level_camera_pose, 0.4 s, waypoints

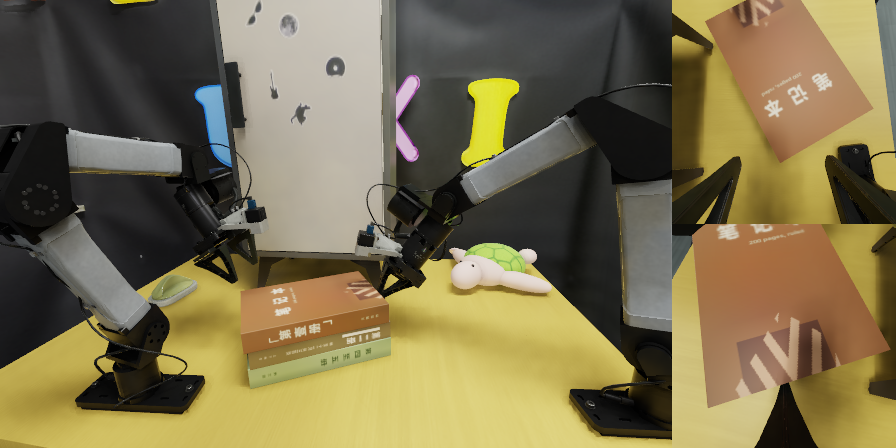R 79 311 592, -62 78 -1, 1 1 100, 0. L -204 244 600, 50 86 -10, -22 2 -98, 86. Camera 414, -1 26 97, 100 5 0
R520578398438578499501501600000 L449561400550586490478502402086

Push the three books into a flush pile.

R521576399437578499500501600000 L449561400550586490478502402087
